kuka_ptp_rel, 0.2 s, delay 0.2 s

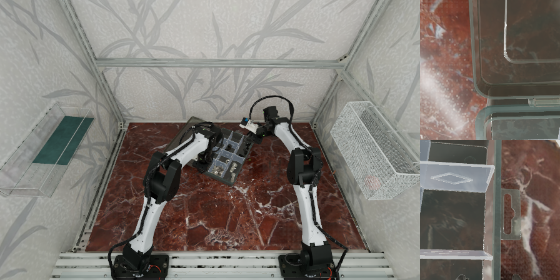R joints 7 150 135 -47 -28 -52, 589 -150 52, 35 53 -77, 90 -43 12, 31. L joints -32 132 113 -71 -6 -94, 391 88 52, 5 9 -99, 89 -45 0, 30. Camera -117 51 886, 63 0 -77, 0 -100 0

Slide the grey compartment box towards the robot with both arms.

R: PTP_REL {A1 0.06, A2 0.15, A3 0.30, A4 -0.46, A5 0.20, A6 -0.21}
R: GRIP(9.3)
L: PTP_REL {A1 0.00, A2 -0.06, A3 -0.21, A4 0.14, A5 0.09, A6 0.03}
L: GRIP(8.3)
